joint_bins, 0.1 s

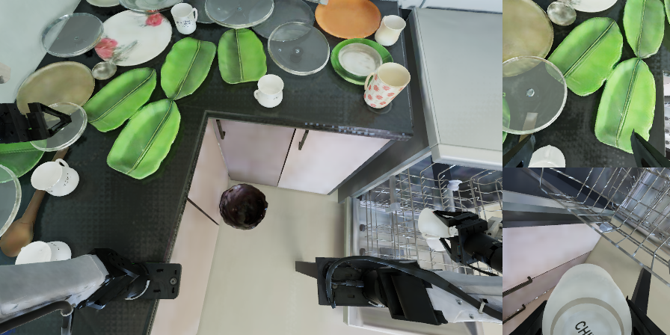R joints -79 113 41 -17 -34 -9, 140 -496 -70, 55 8 -83, -77 -32 -55, 69. L joints 45 86 69 -50 32 35, 302 433 160, 60 -15 -79, 0 -98 18, 92. Camera 54 -3 553, 36 2 -93, 2 -100 -1

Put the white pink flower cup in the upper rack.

119 142 141 130 135 111 179 139 131 134 114 123 155 255
